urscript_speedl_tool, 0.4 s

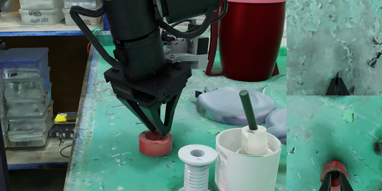R 21 218 470, 22 95 21, 69 0 -72, 16. L 16 241 793, 0 95 -30, -100 0 -2, 6. Camera 256, 0 35 94, 100 1 0

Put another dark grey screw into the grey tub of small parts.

speedl(in_tool([0.000, 0.000, 0.000, 0.00, 0.00, 0.00]), a=5) # right
rq_move(211) # right
speedl(in_tool([0.000, 0.001, 0.000, 0.01, 0.00, 0.00]), a=5) # left
rq_move(255) # left
